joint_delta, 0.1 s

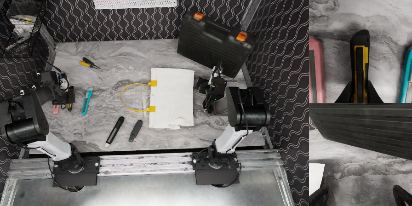R joints -2 96 23 48 5 12, 393 -329 65, 90 -10 -43, -18 -97 -16, 95. L joints 16 92 46 -19 3 10, 330 389 31, 40 6 -91, 10 -100 -2, 23. Camera -163 -41 885, 47 -1 -88, -3 -100 -1

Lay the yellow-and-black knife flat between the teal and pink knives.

R500500500500500500501 L500517486509509496515
